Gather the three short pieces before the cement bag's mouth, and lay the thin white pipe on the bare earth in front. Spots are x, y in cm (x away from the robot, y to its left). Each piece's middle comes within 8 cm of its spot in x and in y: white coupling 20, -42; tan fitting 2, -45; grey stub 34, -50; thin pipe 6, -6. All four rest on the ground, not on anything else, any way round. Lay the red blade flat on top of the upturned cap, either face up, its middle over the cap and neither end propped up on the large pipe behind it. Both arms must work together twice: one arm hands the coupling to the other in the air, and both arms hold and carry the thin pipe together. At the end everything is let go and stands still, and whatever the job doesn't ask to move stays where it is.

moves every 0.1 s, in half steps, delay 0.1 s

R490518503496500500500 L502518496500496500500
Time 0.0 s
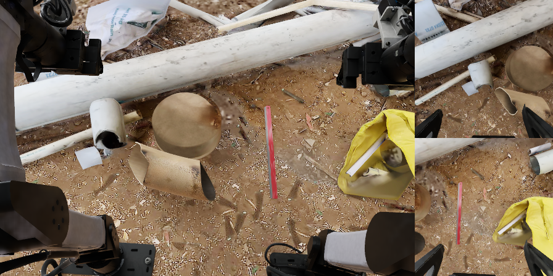C557 R573601349500588548600501498092 L439601357502589546600500497092

R483534506492500501500 L505538491502494500500
R471558511486502500489 L505556487504488500500
R465566514486504500489 L506562481508486501500
R467568512484506500495 L506560479508484501500
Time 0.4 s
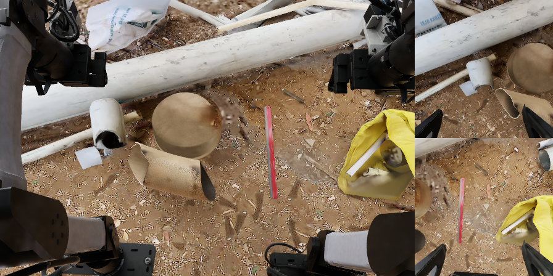C557 R569607350498590544600502500084 L439609356501589546600500500092

R471570511482508500492 L504566479508482499500
R469570514482508498492 L502570484508480499500
R469570514482508498500 L502568482506482499500
R469570512482508498491 L504568481506482499500
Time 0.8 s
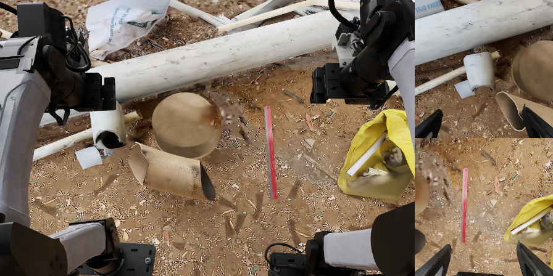C557 R563618352498594535600502501075 L440623353497587548600500508092

R469572512480508498491 L502568484506480499500
R469568512482508498500 L502564486506480499500
R467570512482508498492 L500568486506480499500
R465572512482508498492 L500570486508480499500
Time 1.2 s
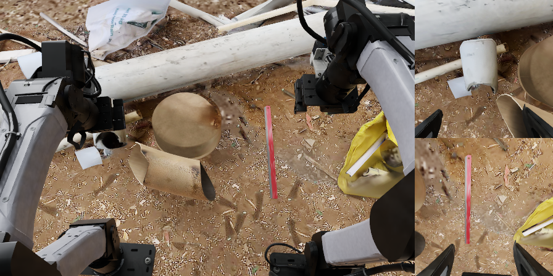C557 R556631353499597523600501500062 L440637350492586550599499517092

R467570510482506498500 L500566484506480499500
R467572510480506498492 L499538490506486501500
R467568510482506498492 L498510496504490502500
R469562508484506498500 L498492502506494501500
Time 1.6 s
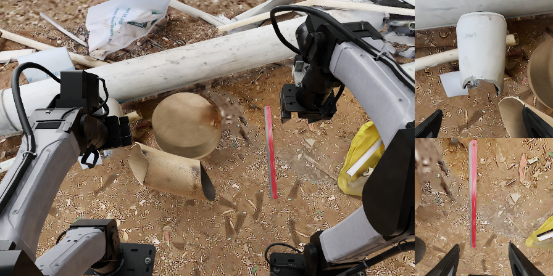C557 R551640355499599514600501499053 L441647347489586549597499523092

R478548505488506499500 L499490506506496501500
R483540506490506499491 L501490506506498501500
R483534508492504499491 L501490506
R481534506490504499500 L501490506
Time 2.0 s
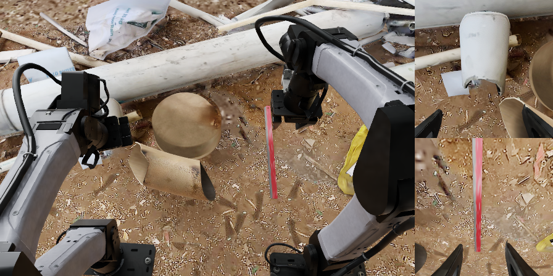C557 R547648355499600506600501498043 L440647347488586550597500525092

R483528508492504499500 L501490506
R485522510494504501500 L501490506
R485518512 L501490506
R483514514498502500500 L501490506
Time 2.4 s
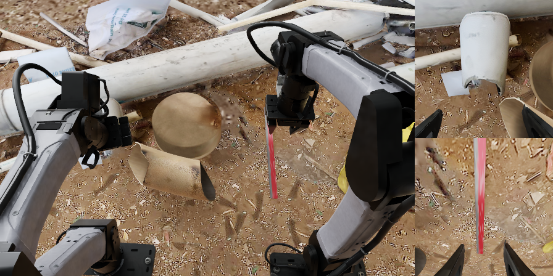C557 R545652355500600502600500497043 L440647347488586550597500525092

R483514514 L499490506
R485514514498502502500 L499490506
R487506514 L500492504
R489500513 L500492504
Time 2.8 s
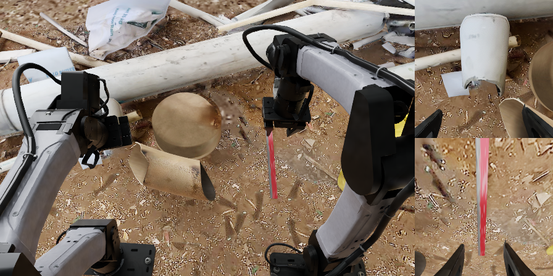C557 R544654355501600499600499497043 L440646347488586550597499525092

R489498513 L500492504
R489498513 L500492504
R489498513 L500492504
R489498513 L500492504
R491498513 L500494504
R495498511 L500496504
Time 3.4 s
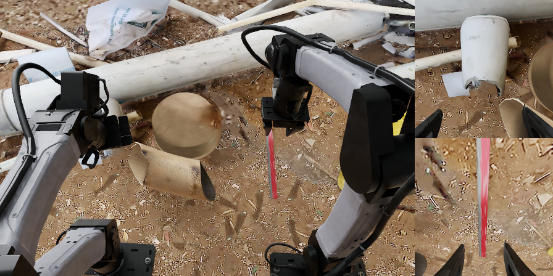C557 R544655356501600499600499496043 L440646347487585551597499525092

R497498506 L500496502
R498498502
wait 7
R500514500 L497512508
R500528498 L496528515
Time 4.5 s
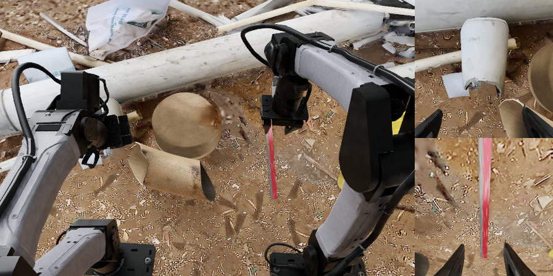C557 R543654358500600501600500496043 L440645348487584553597499525092

R501554494 L491554523
R504580481492500497500 L486582522490500499500
R507592473488500497500 L488586521488500499500
R507588471488500497500 L488582517490502499500
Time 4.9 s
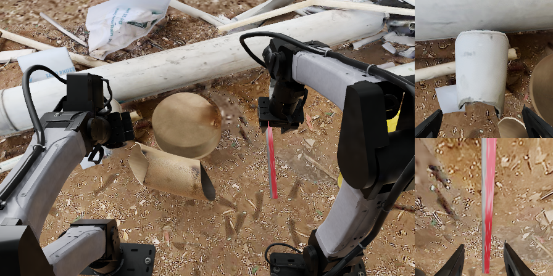C557 R542663360499600505600501496043 L439653355486583555597499526092

R507572471490500497500 L491570511490502499500
R507560471490500497500 L491562505490502499500
R507548471490502497500 L492550501492504499500
R507542473492500497500 L492542497492504499500
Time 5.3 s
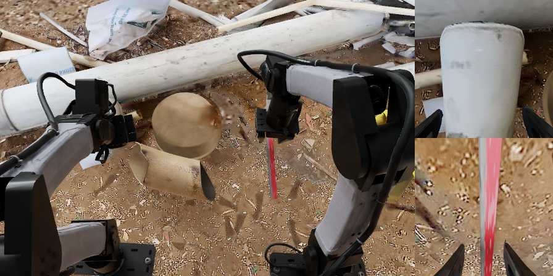C557 R542671360499600504600501496043 L438660359486583554596499527092

R507532473492500497500 L495532491492504499500
R507524473492500497500 L497526488492504499500
R506518479492500497494 L499516492494502499494
R504516483492500497494 L501512494494502497494
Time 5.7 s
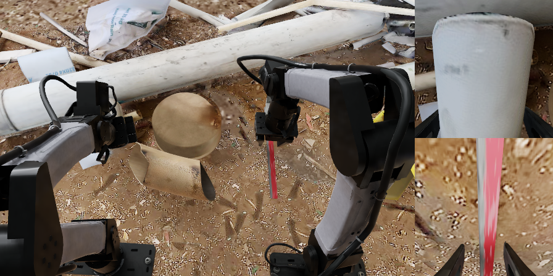C557 R543673360499600503600501495042 L438662359486583554597500526091

R504516483492500497489 L501512494494502497489
R504516483492500499489 L501512494494502499489
R504514483492500499489 L502510496494502499489
R502514484492500499489 L502510496494502497489
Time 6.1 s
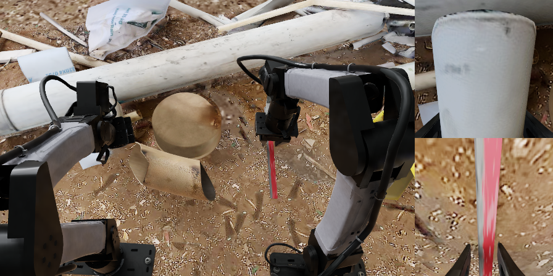C557 R543673360500600503600500495027 L438662359486583553597500526082

R502514484492500499489 L500510496496502496494
R502514484492500499489 L502510496496502496494
R502514484494500499490 L502510496494502497494
R502514484494500499494 L502510496494502497504
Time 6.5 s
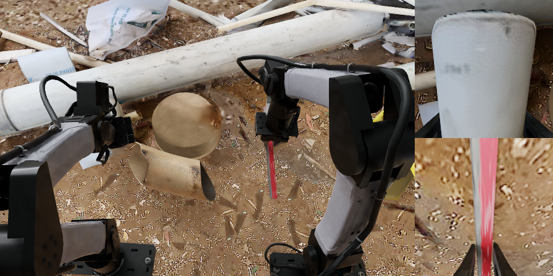C557 R543673360500600503600500495018 L438662359486583553597500526082

R502506484492500499494 L500494498496502498500
R502498482492500499494 L500480500496502498500
R501468490494500501504 L502452500
R500440496 L502424502
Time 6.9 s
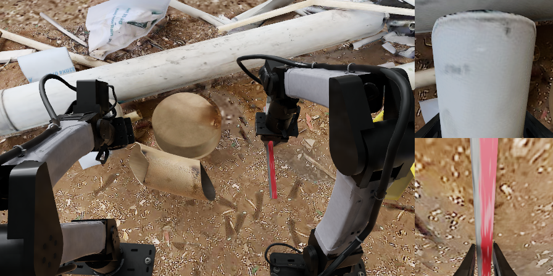C557 R543673359500600502600500495018 L438662357486586550597500526082

R498418502 L501390512508502497500
R499404506 L500370520514502498500
R500410502506500501500 L501404522514502498500
R500422504508500501500 L500442518512502499500
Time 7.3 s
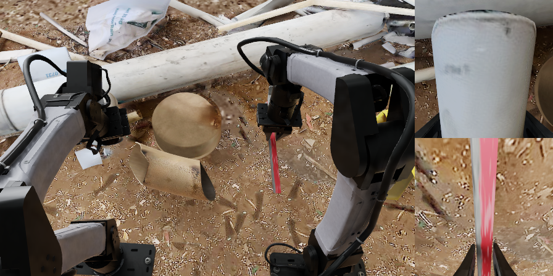C557 R543661359500600498600499495018 L438647357486586549597500526082

R500438500506500501500 L501476510506502497500
R502450496 L501484508
R502456496 L501482510506502497500
R502458496 L501482510506502499500
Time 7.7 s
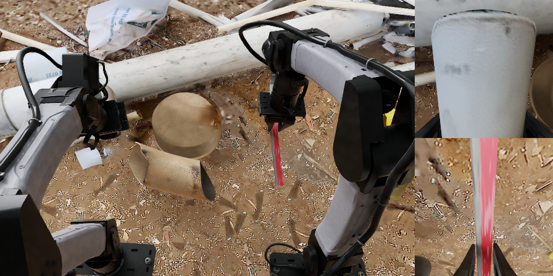C557 R543654359500600498600500495018 L438646357486586549597500526082

R502466496 L501482510506502499500
R503478494 L499486508506500499500
R503488490 L501492508506502497500
R505496487 L501498506506502497500
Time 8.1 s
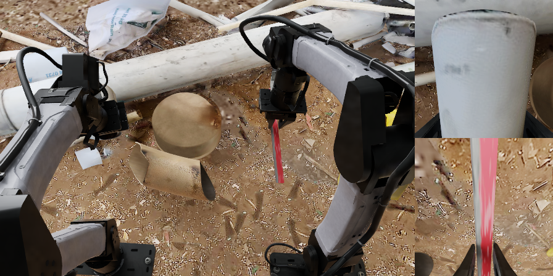C557 R542653360500600499600500495019 L438646357486586549597500526082

R504500483 L500502504
R504502483 L500504500
R506500481 L502506496
R504498483
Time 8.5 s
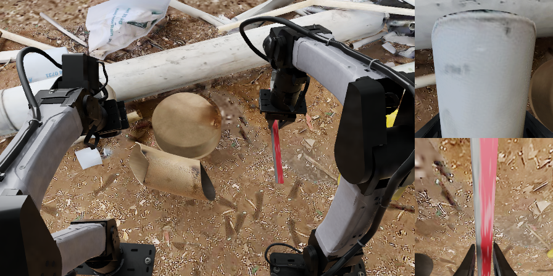C557 R542653360500600500600500495019 L438646357486585551597500526082

R504498483
R504498483
R504496483
R504496483
R505496487
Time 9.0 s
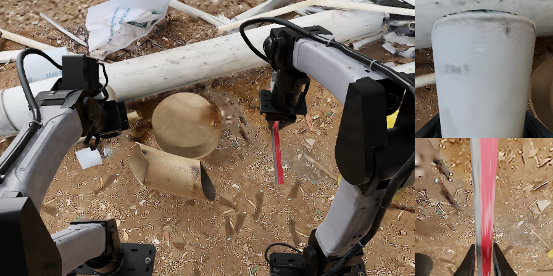C557 R543653359500600500600500495019 L438646357487585551597499526082

R505498487
R505498487
R503498488
R503496490
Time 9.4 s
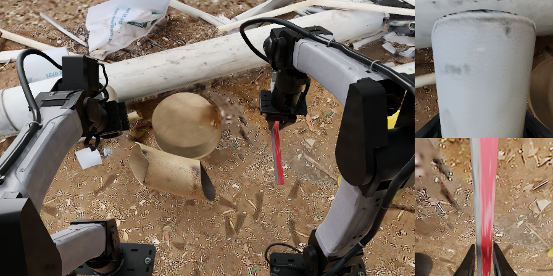C557 R543653359500600500600500495019 L439646357488585551597499525082

R503496490
R503496490
R503496490
R503496490
R503498492
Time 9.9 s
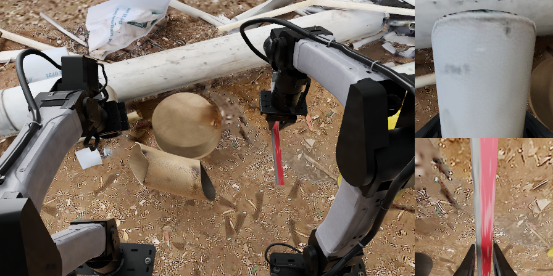C557 R543653359500600500600500495019 L438646357488585551597499525082

R503500494
R502502496
R502502496
R502500496
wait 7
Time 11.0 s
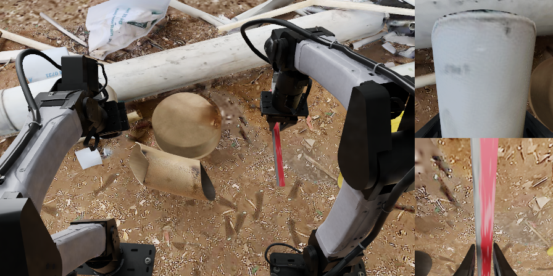C557 R543653358500600500600500495019 L438646357488585551597499525082

R482496504
R465492508
R442478519502504500500
R429466530502508500500
R437472533502512500500
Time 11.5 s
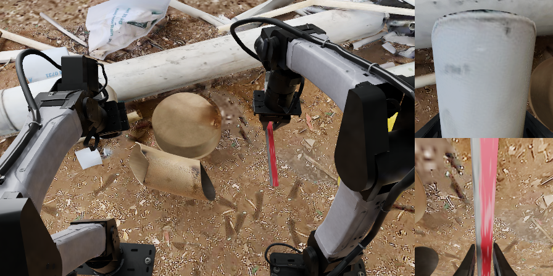C557 R537650358500600500600500497019 L438646357488585551597499525082

R439482533500522500500
R439486531500530500500
R437494531500542502500
R441500529500550502500
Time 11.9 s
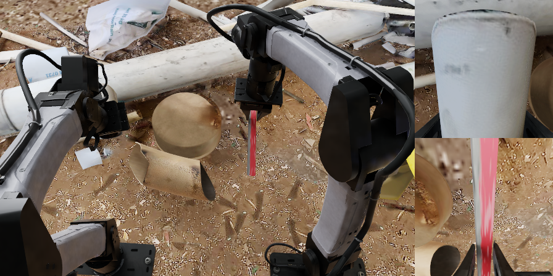C557 R527645361499600502599501488019 L438646357488585551597499525082

R449506526500558502500
R448508524500560502500
R448510524500562502500
R449510526500562502500
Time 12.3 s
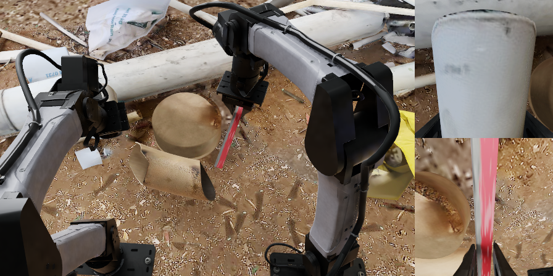C557 R518645364498600503593503464019 L438646357488585551597499525082

R448510524498562502500
R448510524498562502500
R448510524500562502500
R451512526500562502500
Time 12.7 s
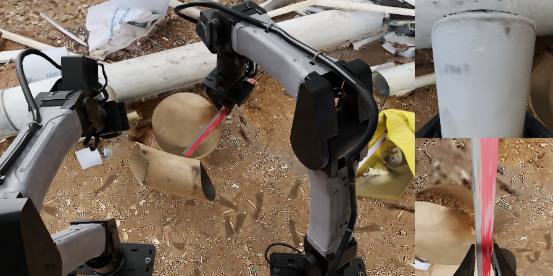C557 R511645366497600504579505439019 L438646357488585551597499525082

R453512526500562502500
R453512526500560502500
R452514524500560500500
R452516524500560500500
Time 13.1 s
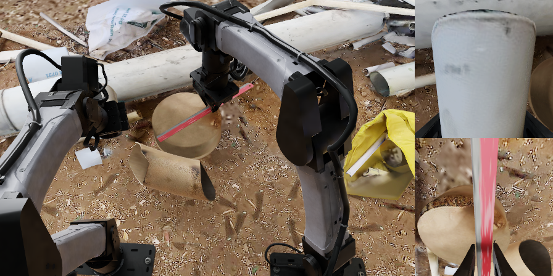C557 R503645369496600506559507419018 L438646357488585551597499525082

R457524525500554500500
R463530526500548498500
R478546519500536496500
R489558511502526496500
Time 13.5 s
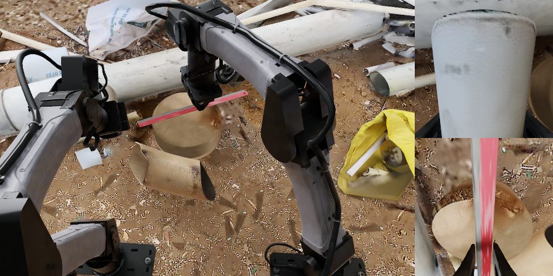C557 R496646371495600506537507407018 L438646357488585551597499525082

R499556508501516494500
R506546501499510492500
R505528507501506494500
R505526507501502494500
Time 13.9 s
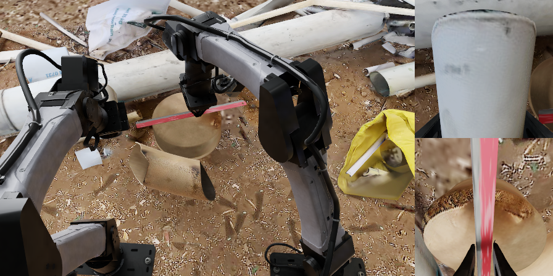C557 R495653371496600506529507405019 L438646357488585551597499525082

R503518508501502494519
R503514508501500494519
R501508510501500494511
R499504512501500494500
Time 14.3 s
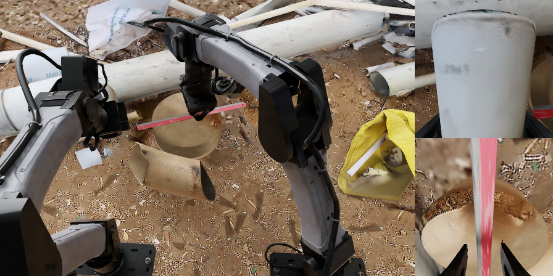C557 R495654371496600506529507404036 L438646357488585551597499525082

R499492512503500494500
R501484510503500494500
R505482511510494499500
R508480517517486506500
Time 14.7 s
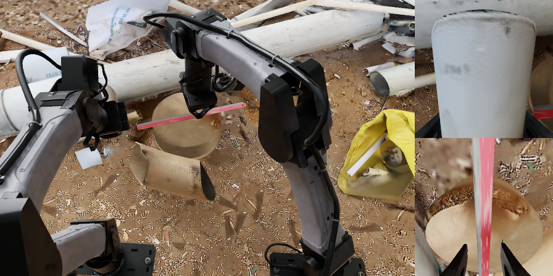C557 R495651370496600505529506404036 L438646357488585551597499525082

R514472517521478512507 L504498504499502494500
R518460514526472513507 L511498509500506486500
R518460514526468517508 L526486515501514474500
R517468512526464519505 L543476523500522462500
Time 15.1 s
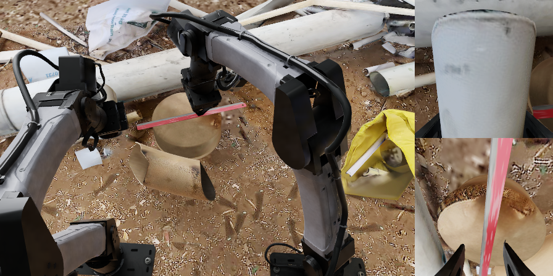C557 R496646372485597518538522410045 L439646357492585552597494525082

R513476507526462519507 L554464532501528456500
R511478505526460517505 L561452539505530453500
R508478503526460517508 L563450539506532451500
R509476505526458519506 L565454537506534449500
